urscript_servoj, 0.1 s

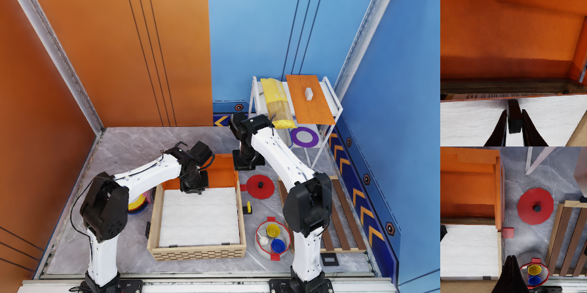R joints 26 112 111 -83 3 22, 354 -145 192, 13 -1 -99, 7 -100 2, 0. L joints -39 115 92 -55 2 -45, 332 32 92, 15 -15 -98, 9 -98 17, 18. Camera -140 -52 891, 65 0 -76, -1 -100 -1
servoj([0.4519, 1.9559, 1.9444, -1.4565, 0.0560, 0.3754]) # right
rq_move(255) # right
servoj([-0.6839, 2.0036, 1.6012, -0.9571, 0.0364, -0.7796]) # left
rq_move(209) # left

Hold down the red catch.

servoj([-0.6836, 2.0558, 1.6536, -0.9979, 0.0332, -0.7248]) # left
rq_move(222) # left
